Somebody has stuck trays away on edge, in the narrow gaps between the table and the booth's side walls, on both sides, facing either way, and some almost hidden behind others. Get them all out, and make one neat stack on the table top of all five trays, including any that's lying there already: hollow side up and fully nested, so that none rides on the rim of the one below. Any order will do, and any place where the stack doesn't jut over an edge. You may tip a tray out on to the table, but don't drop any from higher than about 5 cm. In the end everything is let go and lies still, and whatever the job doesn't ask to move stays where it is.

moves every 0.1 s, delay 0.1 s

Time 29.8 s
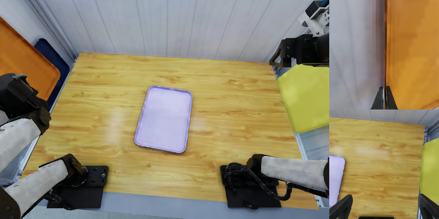C562 R584581327500590544600500499094 L364608324413520545545496589004

L502486498504499501497
L501483499506499502497
L501482499507499502497
L501483499507499502497
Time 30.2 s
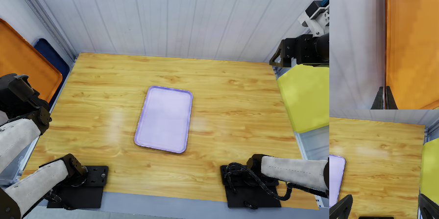C562 R584581327500590544600500499094 L365608323413521544545497589004

L500488500505499501497
L500494500503500500497
hold
hold
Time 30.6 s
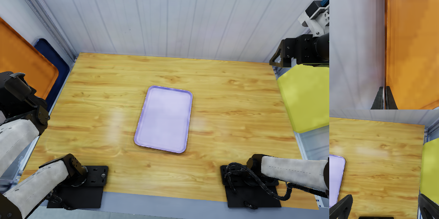C562 R584581327500590544600500499094 L365604323412518544544494590004

hold
hold
hold
L507501501498503498497
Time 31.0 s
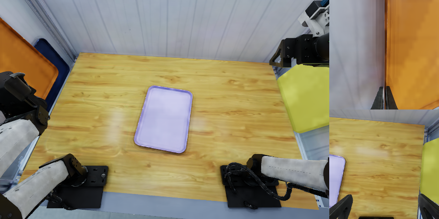C562 R584581327500590544600500499094 L365604323412518545544493590004

L514501501495505497497
L529500503491510493497
L539500504487514490497
L544504503483516488497
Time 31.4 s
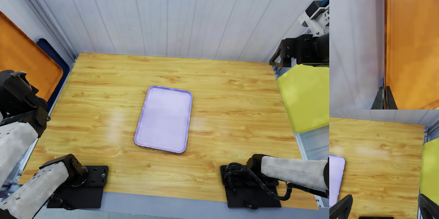C562 R584581327500590544600500499094 L370602324416521549549494587004

L546511500479517487497
L547520498476517486497
L548523497474517486497
L547523495475517486497
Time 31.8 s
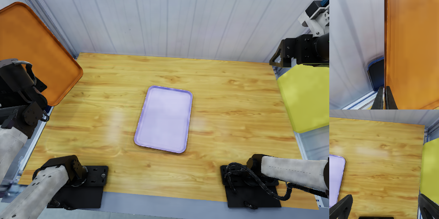C562 R584581327500590544600500499094 L385597325429535561564498576004

L546520494476516486497
L546522493475516486497
L546524494475516487497
L545528493475516487497
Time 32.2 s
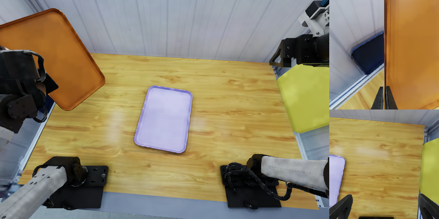C562 R584581327500590544600500499094 L402596326449555566579500561004

L544530491475516488497
L544530491475516488497
L545529492476517488497
L545529492476517488497
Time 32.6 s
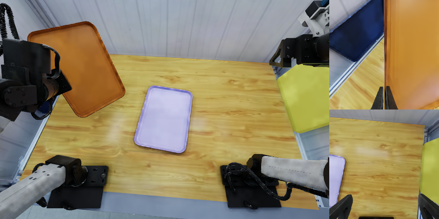C562 R584581327500590544600500499094 L416600325468572562589500546004

L545529492477518488497
L546528492477518489497
L546528492477518489497
L546528491477519488497
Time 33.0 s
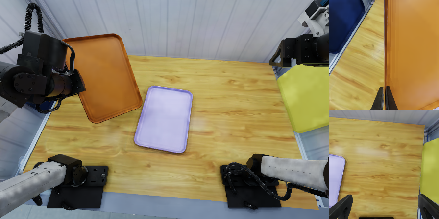C562 R584581327500590544600500499094 L428604325485583554595496532004

L546529490477519488497
L546531489477520488497
L547533489477521489497
L535528488482517492497
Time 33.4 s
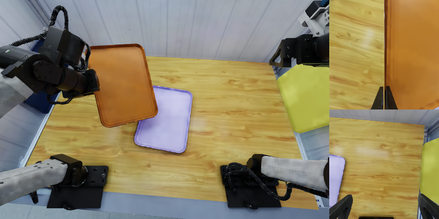C562 R584581327500590544600500499094 L442610325506592539598487517004

L533529488482517492497
L535530489483518491497
L532529491484516493497
L535532492484517492497
